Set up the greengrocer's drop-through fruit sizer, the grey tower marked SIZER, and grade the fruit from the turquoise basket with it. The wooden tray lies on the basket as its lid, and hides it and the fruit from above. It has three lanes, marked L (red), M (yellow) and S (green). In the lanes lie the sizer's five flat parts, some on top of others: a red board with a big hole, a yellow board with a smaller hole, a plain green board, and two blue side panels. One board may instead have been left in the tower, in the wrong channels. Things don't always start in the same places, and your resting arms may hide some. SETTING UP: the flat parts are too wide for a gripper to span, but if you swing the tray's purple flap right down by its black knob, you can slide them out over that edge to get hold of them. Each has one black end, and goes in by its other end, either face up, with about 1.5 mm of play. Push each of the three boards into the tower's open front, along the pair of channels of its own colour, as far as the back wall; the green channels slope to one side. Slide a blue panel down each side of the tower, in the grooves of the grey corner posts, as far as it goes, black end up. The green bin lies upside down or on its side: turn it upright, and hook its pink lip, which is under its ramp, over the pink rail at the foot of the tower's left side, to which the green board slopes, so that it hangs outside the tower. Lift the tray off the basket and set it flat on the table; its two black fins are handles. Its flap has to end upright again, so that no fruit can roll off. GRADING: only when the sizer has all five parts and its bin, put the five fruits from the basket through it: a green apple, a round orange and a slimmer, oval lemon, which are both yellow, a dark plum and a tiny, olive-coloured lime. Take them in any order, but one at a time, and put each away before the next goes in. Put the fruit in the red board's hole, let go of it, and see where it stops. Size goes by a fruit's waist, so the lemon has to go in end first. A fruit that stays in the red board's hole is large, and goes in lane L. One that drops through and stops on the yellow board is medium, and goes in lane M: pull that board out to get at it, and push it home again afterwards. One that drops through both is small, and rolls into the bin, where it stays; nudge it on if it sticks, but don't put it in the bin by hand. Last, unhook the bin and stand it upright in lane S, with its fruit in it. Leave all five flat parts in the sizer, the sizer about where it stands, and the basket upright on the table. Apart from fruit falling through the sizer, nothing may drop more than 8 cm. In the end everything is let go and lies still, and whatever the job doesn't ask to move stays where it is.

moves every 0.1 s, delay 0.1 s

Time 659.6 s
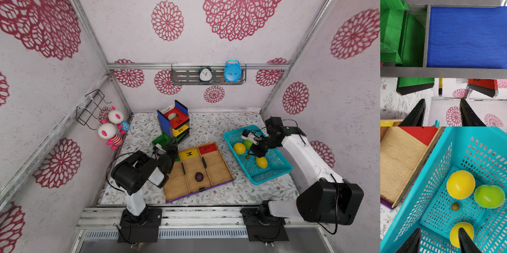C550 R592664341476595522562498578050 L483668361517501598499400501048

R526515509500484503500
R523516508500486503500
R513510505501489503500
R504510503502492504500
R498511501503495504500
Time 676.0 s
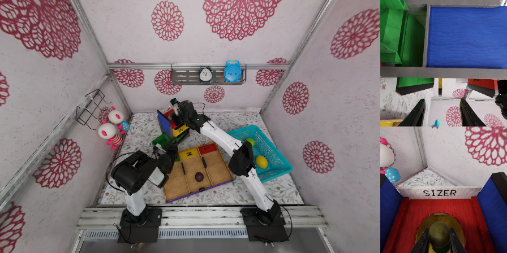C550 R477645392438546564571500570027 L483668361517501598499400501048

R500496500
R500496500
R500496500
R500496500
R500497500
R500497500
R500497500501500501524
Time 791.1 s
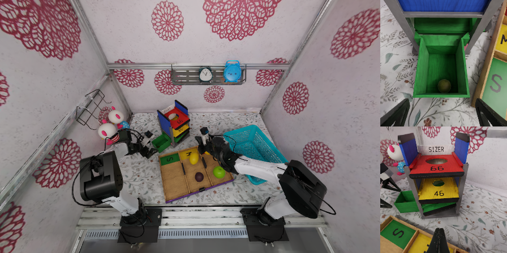C550 R512654357437526573575501566000 L445685359552569550569500428091

R475478521509495506500
R483482514507496505500
R487488512506496503500
R489491511504497502500
R488492512504497502500
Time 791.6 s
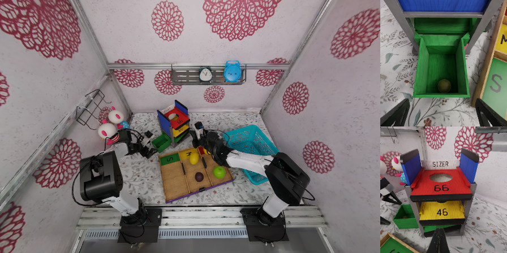C550 R503649364433517572573500568000 L445685359552569550569500428091

R489493510503497501500
R491495509503498501500
R491496509503498501500
R491498509502498500500
R491498509502498500500
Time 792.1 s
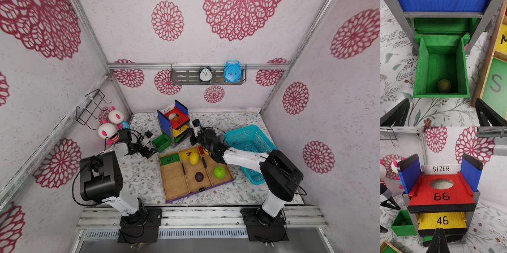C550 R500648367432516572573500568000 L445685359552569550569500428091

R494498506502498500500
R496499504
R497501502
R497501502
R497501502
R497501502
R498500502
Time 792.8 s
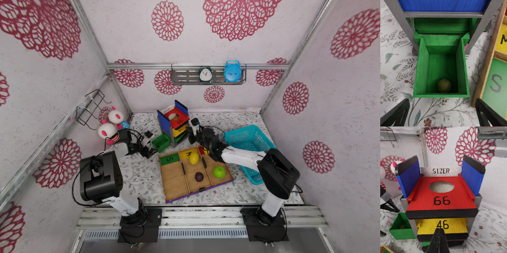C550 R498647369432515572573500569000 L445685359552569550569500428091

hold
R500497501
R500497500
hold
hold
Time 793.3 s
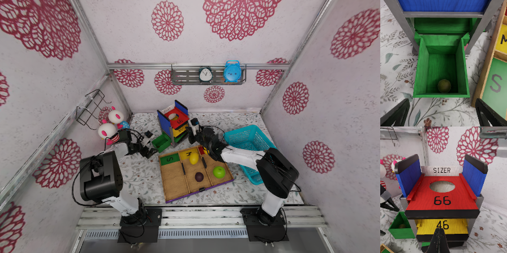C550 R498648370431515571572499570000 L445685359552569550569500428091

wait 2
R498499502
R497499504
R495499506
R495501506
R495502506
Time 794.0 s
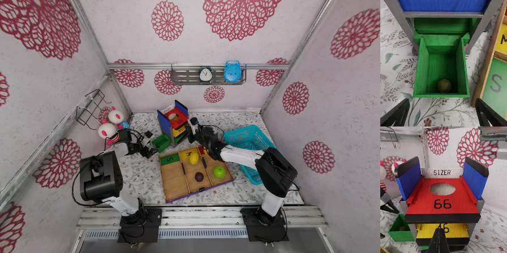C550 R497647371431514571572499570000 L445685359552569550569500428091

R496503506
R496503506
R496504506
R496505506
R495506506
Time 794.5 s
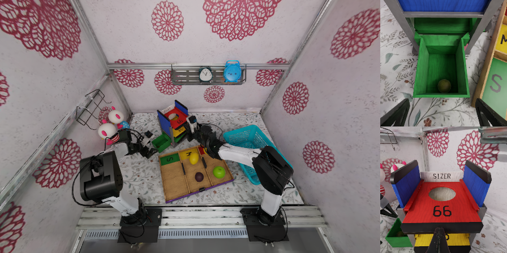C550 R495646373431512571572499570000 L445685359552569550569500428091

R497507504
R498507503
R500500500500500500500
hold
hold
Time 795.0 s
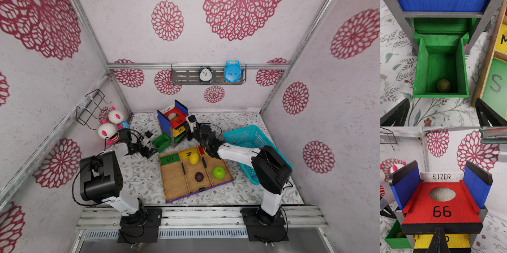C550 R494646374431512571572499570000 L445685359552569550569500428091

hold
R503487497502500502500
R506475494504500503500
R516475483504500503500
R527476473503500503500
R530479469503500503500
R533483471501500501540
R536490473498501498540
R541498473494501495540
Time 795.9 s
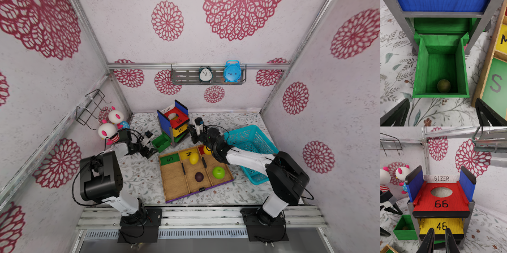C550 R503641366431510571572499570028 L445685359552569550569500428091

R531500479495501495521
R531505479493500494512
R533513477490500491500
R541519474487500489500
R532514478489500491500
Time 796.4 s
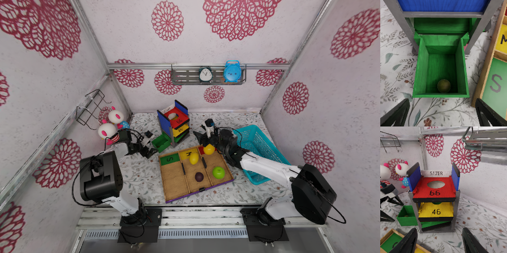C550 R517638359433517572573499568060 L445685359552569550569500428091

R531515477489500491500
R533521475487499489500
R542525472485500488500
R533520476488500490500
R532520474488499490500
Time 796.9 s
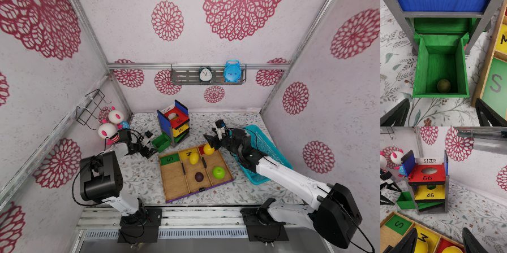C550 R529638354436528571574499567060 L445685359552569550569500428091

R533524472486498489500
R542525470485499488500
R532521473488499491500
R530521471487498491500
R532524469486498490500
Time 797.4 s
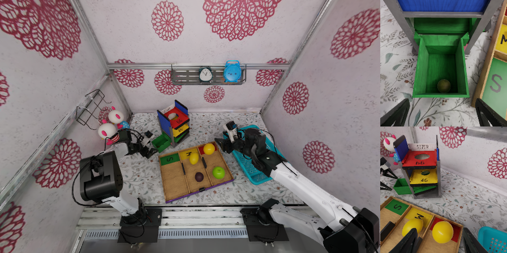C550 R543639348440539570576498565060 L445685359552569550569500428091

R538523469485499489500
R530516472488498491500
R523512473489497492500
R519510475490497494500
R519508476491498495500
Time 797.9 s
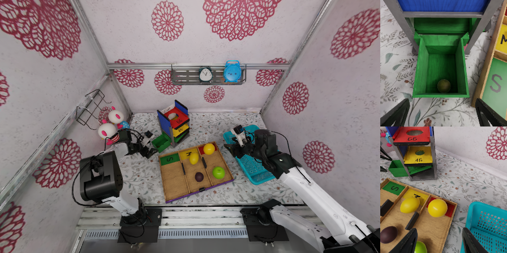C550 R556644342446555564576498565060 L445685359552569550569500428091

R517506478493498496500
R513504480494497496500
R510504482495497497500
R508503483495497497500
R507503483496498498500
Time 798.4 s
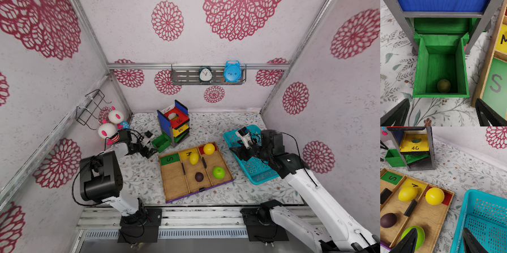C550 R562646338449561561576498565060 L445685359552569550569500428091

R507501484496498498500
R508501484496498498500
R505501486496498499500
R502501488497498500500
R499501488498498500500
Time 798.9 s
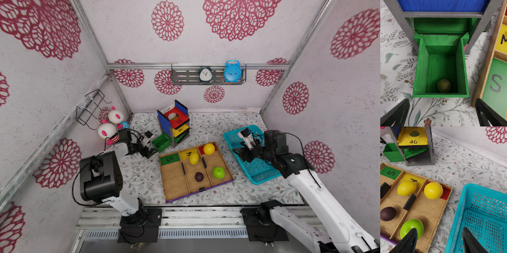C550 R565646336451564559576498565060 L445685359552569550569500428091

R499500489
R500500490
R500500490
R499501492
R499502494
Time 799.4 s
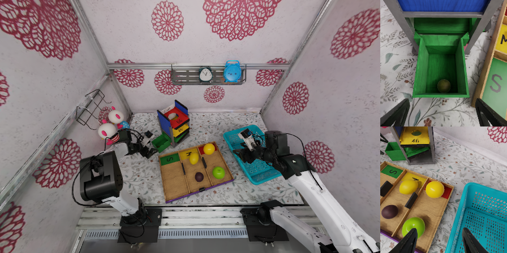C550 R565646334450564558575498566060 L445685359552569550569500428091

R499502497
R499502499
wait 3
L501501502
L502503504501500499500
L504505506502500498500
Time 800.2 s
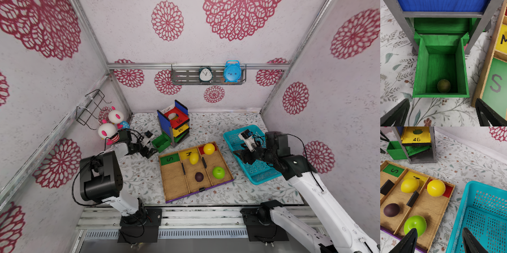C550 R565646333450565558575499566060 L445685359552569550569500428091

L504505506
L506507505
L507508504
L509509504
L510510503
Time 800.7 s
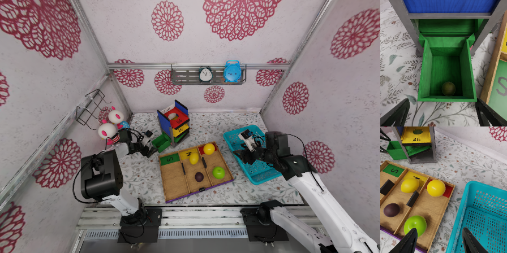C550 R565646333450565558575499566060 L444685361552567553570502429091

L510510504
L509510504
L508510504
L508510504
L508511504
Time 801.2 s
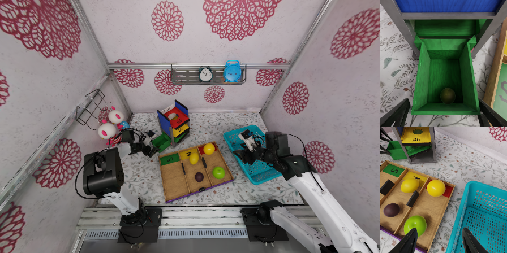C550 R565646333450565558575499566060 L447688363553567552569501428091

L508511504
L508512504
L507512504
L506512504
L506512504
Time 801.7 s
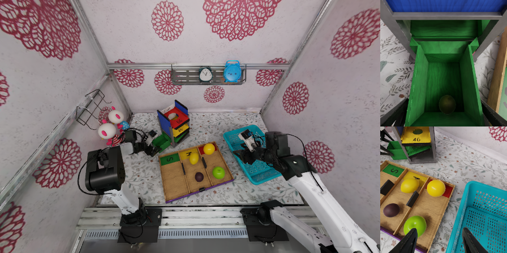C550 R565646334450565558575499566060 L449690365554566552569501428091

L506512504
L506512504
L505510503
L503508501
L502506500
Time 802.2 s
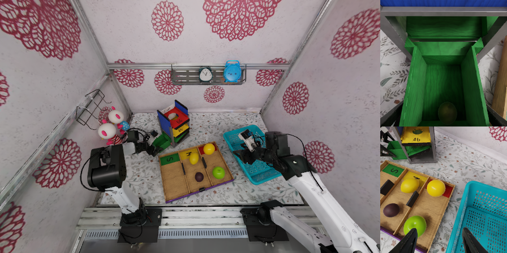C550 R565646334450565558575499566060 L451692367554566552569500428091

L502506500
L502506499
L502506499
L502506499
L501505499
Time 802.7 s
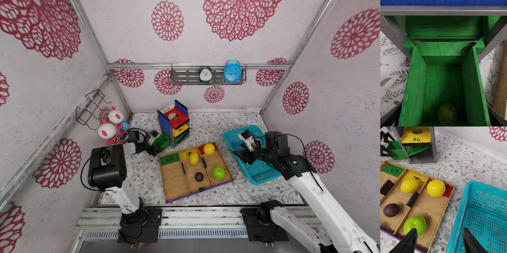C550 R565646334450565558575499566060 L451693367554566552569501428091

L500502500
hold
hold
hold
L500500500500500500468
L500499500500500500468
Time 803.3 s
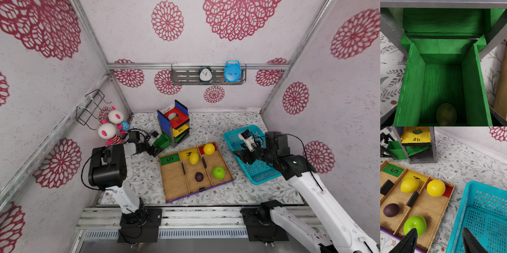C550 R565646334450565558575499566060 L451694366553567552570500428084

L500499501500500500482
L499499501500500500483
L499499501501500500483
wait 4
L500494501
L500489501
L500484501
L500479501
L500479501
L500480501
L501481501
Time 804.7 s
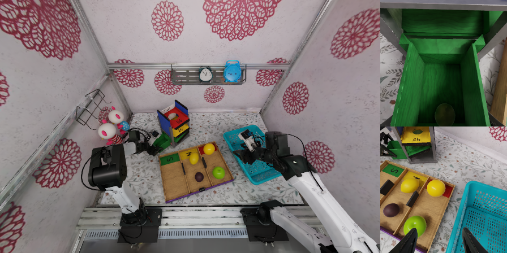C550 R565646334450565558575499566060 L452693366553568551570499428077

L501482501
L501482501
L500483502
L500488503
L500495503
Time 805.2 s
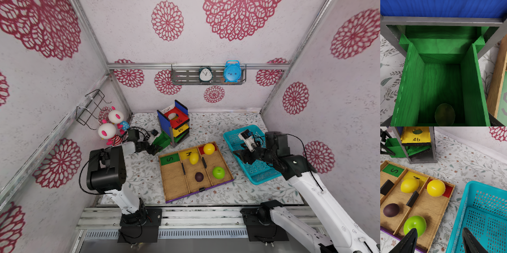C550 R565646334450565558575499566060 L452689366553568551570500428077

hold
hold
hold
L498500498
L495500495
L492499493
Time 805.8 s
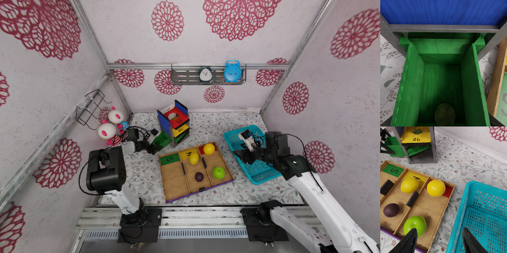C550 R565646334450565558575499566060 L452688366553567552569500428077

L491500490
L487498486
L484498483
L485495480499499502490
L490492478
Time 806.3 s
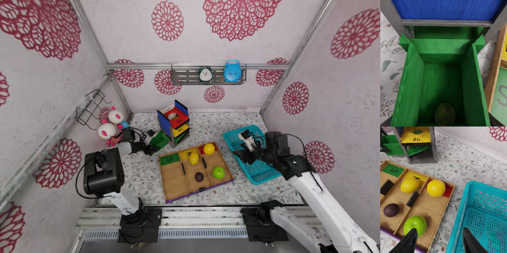C550 R565646334450565558575499566060 L447686364554566553570500429077

L504482472
L513474467497502500490
L522472462497497499490
L529476458496492499490
L533493457494484498490
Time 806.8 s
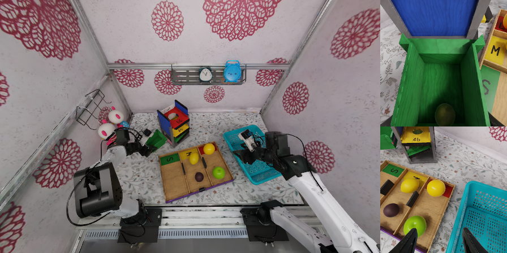C550 R565646334450565558575499566060 L447675357552565556571505430077

L529506462492477498490
L521514469492470499490
L516514477494466499490
L512510481497464500490
L509507483498462500490
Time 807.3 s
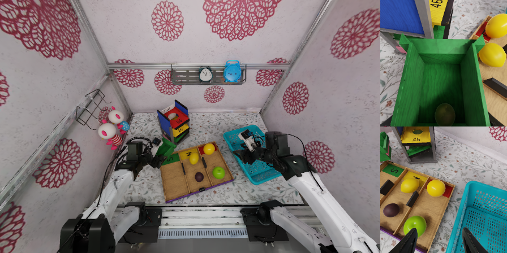C550 R565646334450565558575499566060 L465672337542567561583499444077

L507507484499460501490
L505507483499459501490
L493509490499465501490
L487510491500465502490
L485508493501466503490
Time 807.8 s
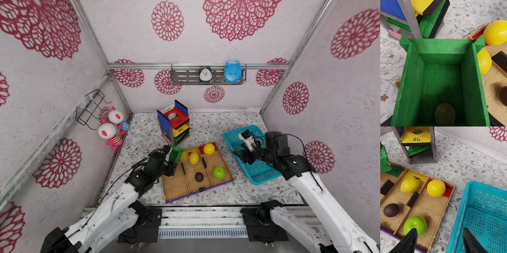C550 R565646334450565558575499566060 L477673328525569568595496469077

L494507489502470504490
L490504495503475504490
L488497500505476503490
L489493502506478502490
L493493501506481503490
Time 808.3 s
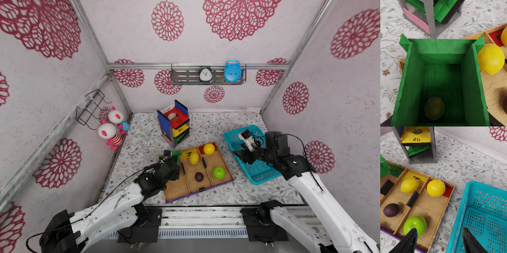C550 R565646334450565558575499566060 L479677322509572569600496491077

L494494500506484504490
L492495500506485504490
L492495500506485505490
L492495500506486505490
L492495501506487505490
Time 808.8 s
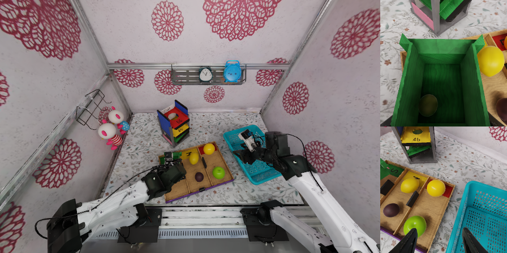C550 R565646334450565558575499566060 L481677320502573569600495502077

L489495503507489505490
L488495505507491506490
L488494506507493506490
L489494507507495506490
L490494507507495506490
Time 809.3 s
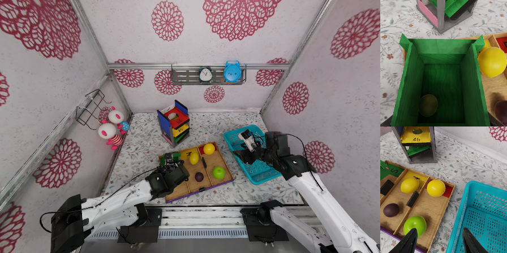C550 R565646334450565558575499566060 L482677318498573568599495509077

L490494507507496507490
L491494506506496506490
L493494505505497505490
L494495505504497503490
L496496503503498502490
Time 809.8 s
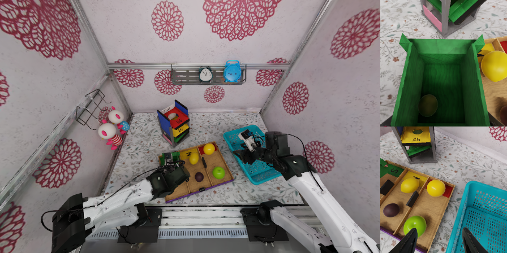C550 R565646334450565558575499566060 L480676319493571570599498511077

L497499502
L499500500
hold
hold
hold
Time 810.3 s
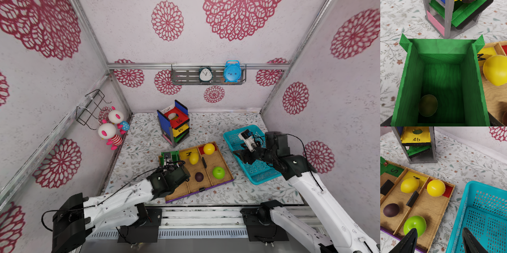C550 R565646334450565558575499566060 L479675320491568572599500513077

L501510500
L501519500
L501528500
L499533499
L500524499501500499490
L502519501502500498490
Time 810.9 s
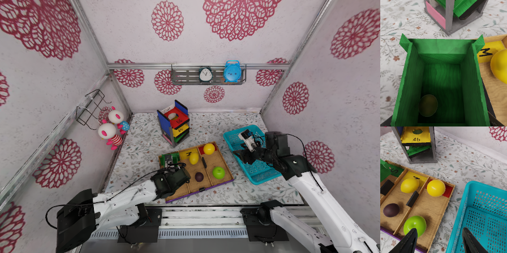C550 R565646334450565558575499566060 L479683320489569571599502513077

L503517501503500497490
L501518501502500498490
L499518500
L500514501
L500512500
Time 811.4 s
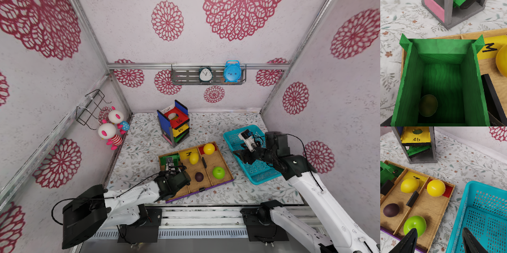C550 R565646334450565558575499566060 L479688320490568572599501513077

L499512500
L498513499
L497514499
L497511499
L497508499
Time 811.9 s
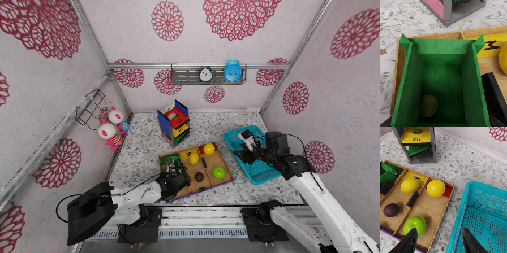C550 R565646334450565558575499566060 L480692320490568573599500513077

L497505499
L497506498
L496506498
L495506497
L496505498
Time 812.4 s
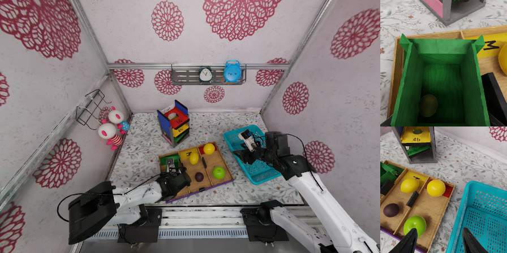C550 R565646334450565558575499566060 L480693320491568573599499513077

L498503499
hold
hold
hold
hold
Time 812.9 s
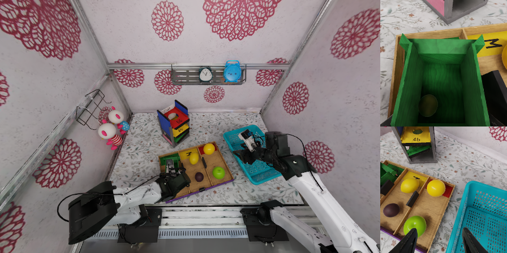C550 R565646334450565558575499566060 L479693320491568573599499513077

L499500500500500500515
L500500500500500500515
L500500499500500500513
L500501498
L500502498
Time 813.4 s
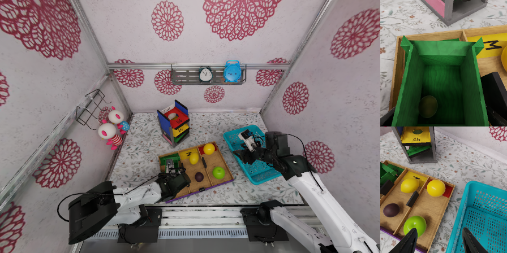C550 R565646334450565558575499566060 L479693321491567574599499513090

L500502498
L500495498
L499488498
L500482499
L503476500
L504475500
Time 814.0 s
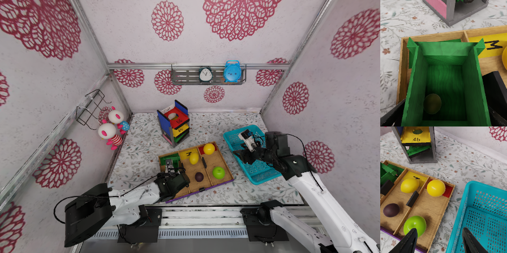C550 R565646334450565558575499566060 L478692320490567573599500513091

L502476498
L502472491
L502468486
L502458478
L499452471
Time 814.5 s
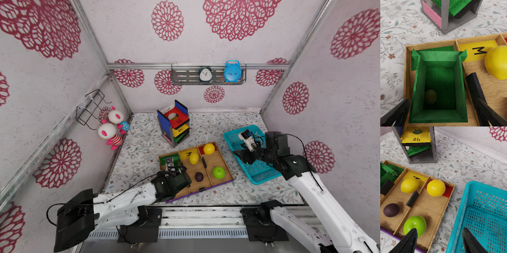C550 R565646334450565558575499566060 L481681317493567574599498511091

L494464477499498502500
L488481487498496504500
L483495495498495505500
L489497498499497504500
L494496500
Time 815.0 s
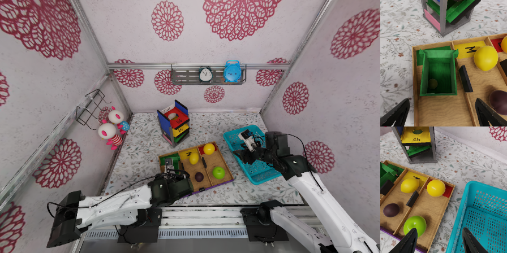C550 R565646334450565558575499566060 L482671311493568573599499511091

L497495501
L499495501
L500495502
L500497501
hold
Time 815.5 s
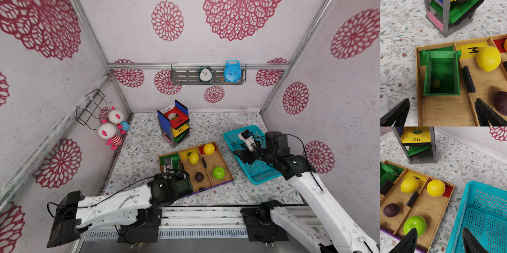C550 R565646334450565558575499566060 L481670311491568573599500512091

hold
hold
hold
hold
hold
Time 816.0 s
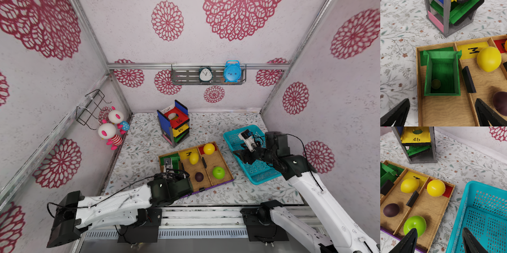C550 R565646334450565558575499566060 L481670311491568573599500512091

hold
hold
hold
hold
hold
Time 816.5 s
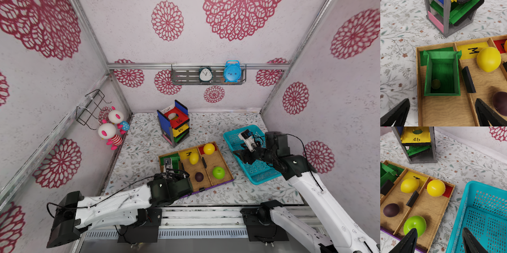C550 R565646334450565558575499566060 L481670311491568573599500512091

hold
hold
hold
hold
hold
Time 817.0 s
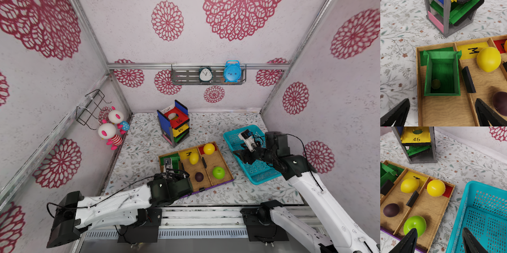C550 R565646334450565558575499566060 L481670311491568573599500512091

done
